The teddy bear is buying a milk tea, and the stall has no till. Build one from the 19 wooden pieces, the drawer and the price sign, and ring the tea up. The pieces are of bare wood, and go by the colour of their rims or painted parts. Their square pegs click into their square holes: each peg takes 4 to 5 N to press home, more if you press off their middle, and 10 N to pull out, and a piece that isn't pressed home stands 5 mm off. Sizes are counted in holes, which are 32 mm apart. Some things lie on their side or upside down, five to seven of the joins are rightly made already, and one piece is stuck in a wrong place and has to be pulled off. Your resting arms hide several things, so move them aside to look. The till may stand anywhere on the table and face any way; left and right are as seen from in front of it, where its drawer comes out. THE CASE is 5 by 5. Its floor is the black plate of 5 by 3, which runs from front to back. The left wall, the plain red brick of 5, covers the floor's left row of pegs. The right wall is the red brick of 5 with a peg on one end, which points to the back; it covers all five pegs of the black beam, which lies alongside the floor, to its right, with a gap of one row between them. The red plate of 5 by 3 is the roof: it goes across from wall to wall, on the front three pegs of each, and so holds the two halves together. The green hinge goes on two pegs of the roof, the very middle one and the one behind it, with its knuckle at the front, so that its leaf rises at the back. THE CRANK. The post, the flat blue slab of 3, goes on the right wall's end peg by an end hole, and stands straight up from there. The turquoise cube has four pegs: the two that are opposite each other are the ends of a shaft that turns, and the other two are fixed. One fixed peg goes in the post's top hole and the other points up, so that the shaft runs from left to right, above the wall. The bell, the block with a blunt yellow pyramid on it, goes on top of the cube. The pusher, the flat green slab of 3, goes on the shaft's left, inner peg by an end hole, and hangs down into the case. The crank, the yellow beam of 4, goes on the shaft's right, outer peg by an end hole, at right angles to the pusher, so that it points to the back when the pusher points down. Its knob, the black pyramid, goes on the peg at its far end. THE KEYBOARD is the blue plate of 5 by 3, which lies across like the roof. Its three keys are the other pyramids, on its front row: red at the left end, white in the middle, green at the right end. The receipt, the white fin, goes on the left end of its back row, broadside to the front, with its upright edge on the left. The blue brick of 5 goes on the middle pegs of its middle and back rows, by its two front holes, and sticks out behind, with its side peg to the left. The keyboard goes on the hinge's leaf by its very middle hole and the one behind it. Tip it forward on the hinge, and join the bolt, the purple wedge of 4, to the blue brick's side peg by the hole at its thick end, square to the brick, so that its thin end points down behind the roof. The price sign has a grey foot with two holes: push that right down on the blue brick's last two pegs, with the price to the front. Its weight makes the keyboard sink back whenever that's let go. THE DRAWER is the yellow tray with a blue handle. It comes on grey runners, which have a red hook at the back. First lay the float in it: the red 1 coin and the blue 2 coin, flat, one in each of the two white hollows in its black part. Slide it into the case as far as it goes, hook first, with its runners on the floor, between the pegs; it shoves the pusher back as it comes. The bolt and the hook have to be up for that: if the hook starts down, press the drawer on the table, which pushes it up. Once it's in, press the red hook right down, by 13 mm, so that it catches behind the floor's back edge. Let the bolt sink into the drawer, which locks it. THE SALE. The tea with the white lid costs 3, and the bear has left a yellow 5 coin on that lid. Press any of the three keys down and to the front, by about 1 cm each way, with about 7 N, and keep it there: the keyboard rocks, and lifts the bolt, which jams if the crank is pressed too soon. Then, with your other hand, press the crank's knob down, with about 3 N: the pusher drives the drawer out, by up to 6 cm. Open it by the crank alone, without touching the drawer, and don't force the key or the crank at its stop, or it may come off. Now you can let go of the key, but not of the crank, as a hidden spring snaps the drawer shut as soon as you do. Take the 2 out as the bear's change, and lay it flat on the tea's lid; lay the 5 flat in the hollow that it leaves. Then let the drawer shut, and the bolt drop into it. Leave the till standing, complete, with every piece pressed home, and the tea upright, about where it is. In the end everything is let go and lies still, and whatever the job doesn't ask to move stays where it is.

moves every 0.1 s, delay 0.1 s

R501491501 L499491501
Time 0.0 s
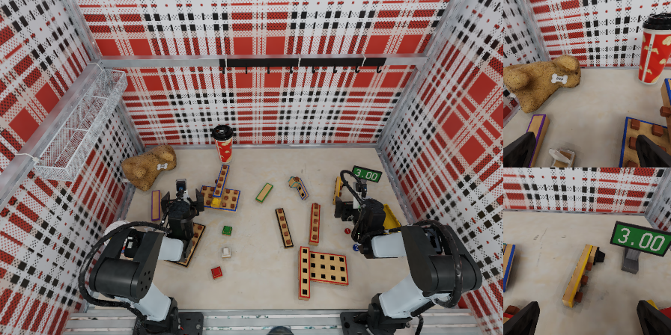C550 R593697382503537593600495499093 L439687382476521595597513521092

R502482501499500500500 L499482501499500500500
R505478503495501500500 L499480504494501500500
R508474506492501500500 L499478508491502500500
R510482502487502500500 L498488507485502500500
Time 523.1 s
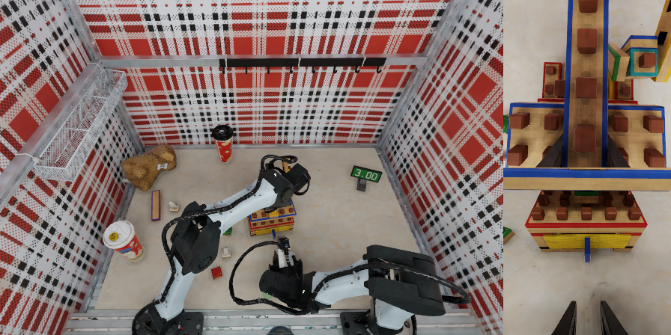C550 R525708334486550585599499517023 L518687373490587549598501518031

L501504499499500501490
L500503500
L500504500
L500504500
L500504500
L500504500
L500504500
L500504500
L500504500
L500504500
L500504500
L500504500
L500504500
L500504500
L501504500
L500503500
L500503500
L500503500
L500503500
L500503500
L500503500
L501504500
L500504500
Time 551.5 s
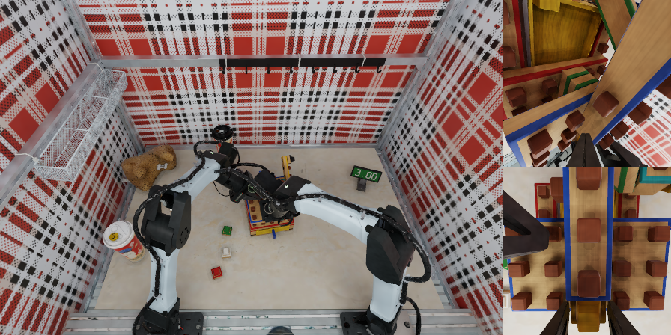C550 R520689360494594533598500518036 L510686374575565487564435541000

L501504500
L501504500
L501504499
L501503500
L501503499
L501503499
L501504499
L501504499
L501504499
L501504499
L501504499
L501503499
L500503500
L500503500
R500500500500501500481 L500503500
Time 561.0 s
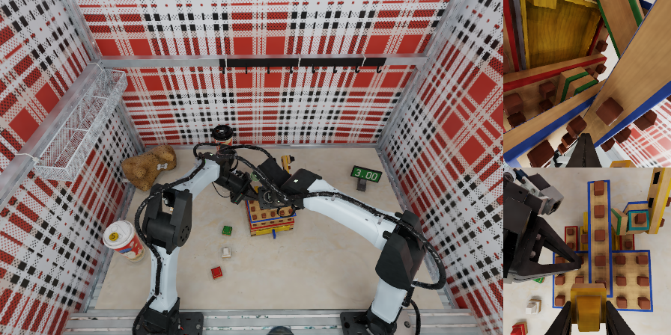C550 R516674366483586548598510517031 L510687374579560485560432542000

R506510491495499496490 L499503500
R506511491495499496490 L499503500
R506511491495499496490 L499503500
R506511491495499496490 L499502500
R506511491495499496490 L499503500
R506511491495499496490 L499503500
R506511491495500496490 L499502500
R506510491495500496490 L499503500
R504509493496500497490 L499502500
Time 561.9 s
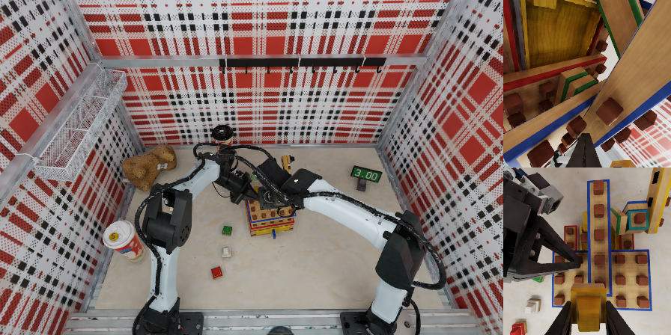C550 R516674365484587547598509517031 L510687374579560485560432542000

R503508494496500498490 L499503500
R502508495497500498490 L499502500
R502508495497500498490 L499503500
R502508495497500498490 L499503500
R502508495497500498490 L499503500
R502508495497500498490 L499503500
R502507495497500498490 L499503500
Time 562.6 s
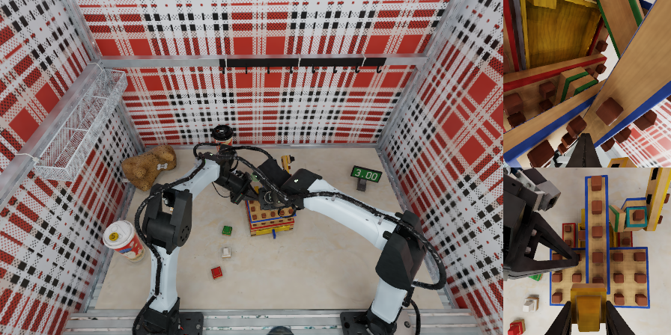C550 R517674365485587546598508517031 L510687374579560485560432542000

R501507496 L499502500
R501506497 L499502500
R500505498 L499502500
R500505499 L499502500
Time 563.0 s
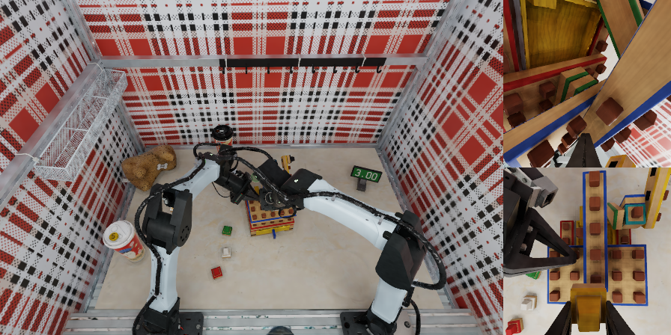C550 R518675364486588545598507517031 L510687374579560485560432542000

R500505499 L499502500
R499505499 L499502500
R499505499 L499502500
R499505499 L499502500
R499505499 L499502500
R499505499 L499502500
R499505499 L499502500
R501496505 L497492500
R502486511 L495481500500500500500
R503478523498500498490 L492472492502501505500
R505475533498499497490 L492464483505503509500
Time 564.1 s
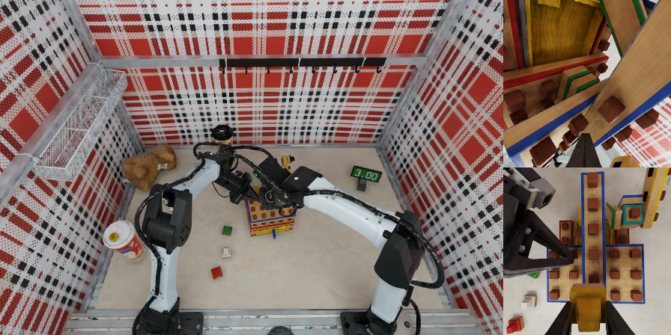C550 R518672365486588545598507516031 L510687373578561484561434543000

R512485537496498494490 L492465475508504513500
R518496535493497492490 L492464470511505516500
R516504523492497492490 L494468475511504512500
R517514521492496493490 L492477477510503512500
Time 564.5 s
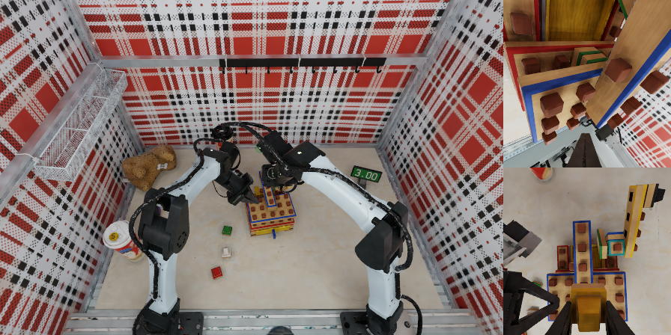C550 R522665381490589544599505514031 L508681366566574485573442536000

R519520521492496494490 L488487479509502513500
R519523526493495495490 L487491478509502514500
R518530528494496496490 L485491477511502516500
R515536524495496497490 L484490475513502517500
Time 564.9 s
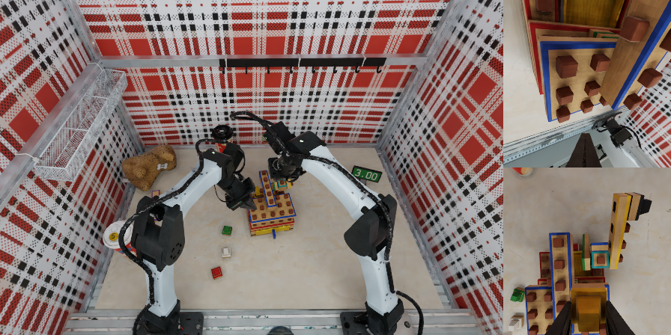C550 R527669387493592539599501514030 L505681360555583487581451531000

R506530515496496498490 L485489482511501513500
R499529509498496499490 L481494483513501514500
R495530506500496500490 L479500484514501516500
R495524504500497501490 L474507481517501518500
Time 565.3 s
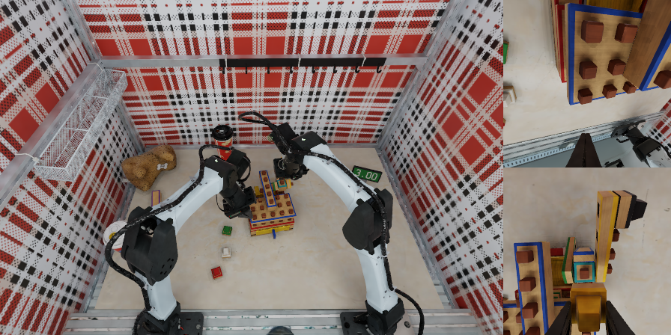C550 R532678391496594534599498515031 L501683352539592493590463524000

R495510505502498502490 L475507484520501518500
R493494509504498504490 L473510489522501517500
R493493507504498503490 L472513494523500516500
R495494505503498502490 L481506502519499510500
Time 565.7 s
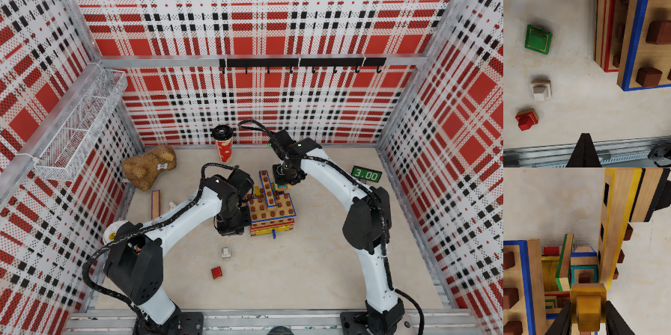C550 R532684391497594533599498516031 L491691341516599505598484514000

R495494504503498502490 L481507504519499509500
R496494504503498502490 L481508505521499509500
R496494504502498502490 L483508503519499508500
R497494504502498502490 L486507504517499506500
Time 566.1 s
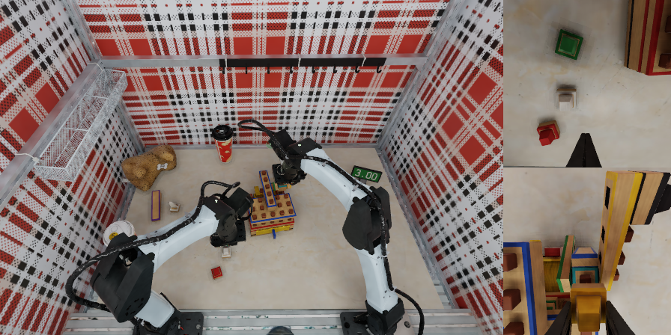C550 R532684392496594533599498516031 L484699336502599516599496511000

R497494503502499502490 L490505510517499503500
R496494503502498502490 L491506508515499502500
R496494503502498502490 L494503508514499501500
R496494503502499502490 L498498510512499500500
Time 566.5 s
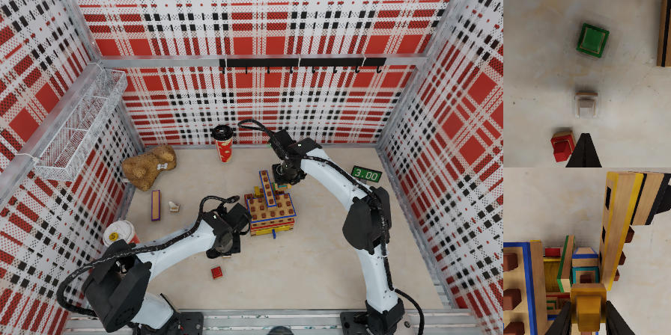C550 R532684392496594533599498516031 L479704335496597524600502510000

R496494503502499502490 L502497511511498498500
R496494503502499502490 L503497511509498497500
R496494503502499502490 L503498509507498497500
R496494503502499502490 L504498508506499497500
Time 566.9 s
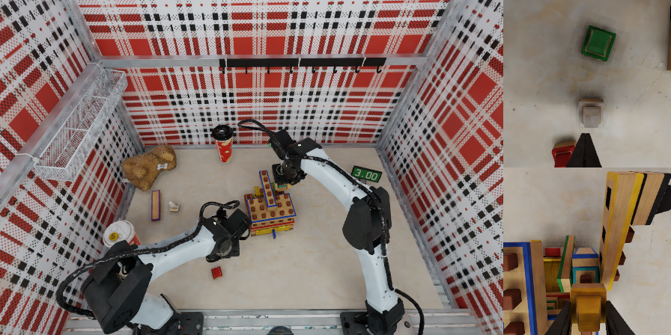C550 R531684392496594533599498516031 L478707336494596529599504510000

R497494503502499502490 L504499508506499497500
R497494503 L503501507505499497500
R498495503 L503500506504499498500
R498495502 L504498506504499498500
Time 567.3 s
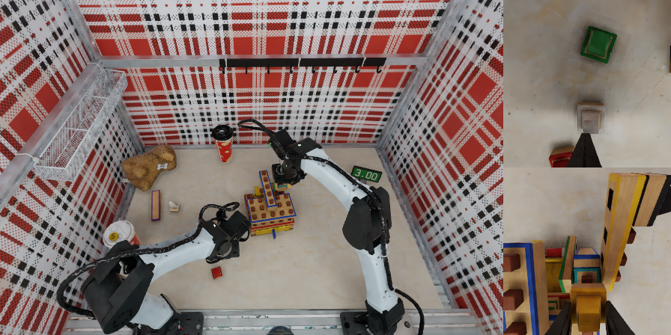C550 R531684392495594533599499517031 L478709336494595530599503510000

R498495502 L504496506504499498500
R498495502 L503495506504499498500
R499495502 L502495505503499498500
R499495502 L502495505503499498500
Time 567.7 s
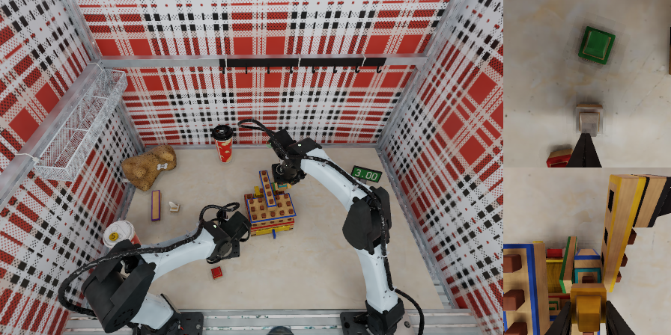C550 R531684392495594533599499517031 L479709337495595531600502510000

R499495502 L502495505503499498500
R498495501 L502495504503499498500
R498495501 L502495504503499498500
R499495502 L502495504503499498500
R499495502 L502494505503499498500
R499495502 L502494505503499498500
R499496501 L502495504503499498500
R499496501 L502495504503499498500
R499497501 L502495504503499498500
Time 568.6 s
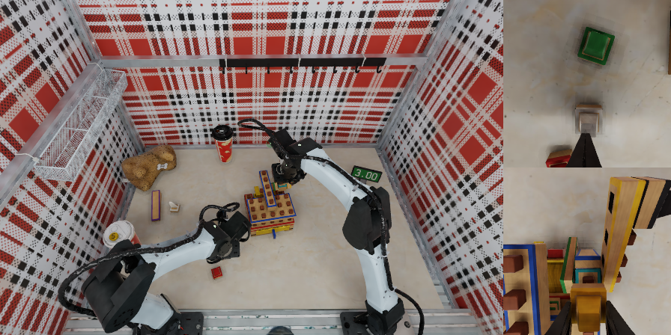C550 R531683392495594534599499517031 L479709337495595531600502510000

R499497501 L501495504503499499500
R499497501 L501495504503499499500
R499497501 L501495503
R499497501 L501495503
